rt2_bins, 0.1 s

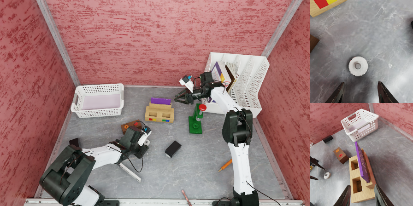R 527 -72 147, 9 91 -41, 91 -25 -35, 40. L 288 115 31, 48 -38 -79, -62 -78 1, 51. Camera -128 71 884, 64 -2 -77, 0 -100 2

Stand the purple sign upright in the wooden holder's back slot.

0 129 130 127 125 119 132 147 128 128 128 128 128 128 112
